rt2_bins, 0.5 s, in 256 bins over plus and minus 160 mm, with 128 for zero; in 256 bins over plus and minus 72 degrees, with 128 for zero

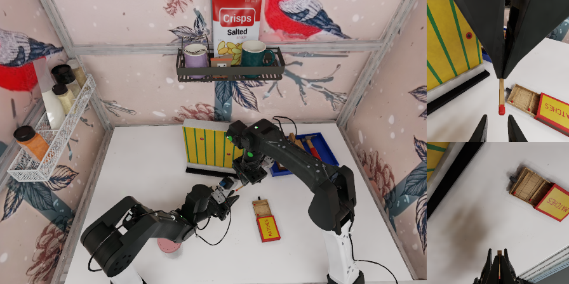R 321 -47 153, -5 7 -100, -82 -57 0, 3. L 297 -9 110, 54 -77 -34, -81 -58 2, 24. Camera -121 64 888, 65 0 -76, -2 -100 -1

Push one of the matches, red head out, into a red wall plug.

0 128 128 128 128 128 128 255 131 124 146 121 121 127 192
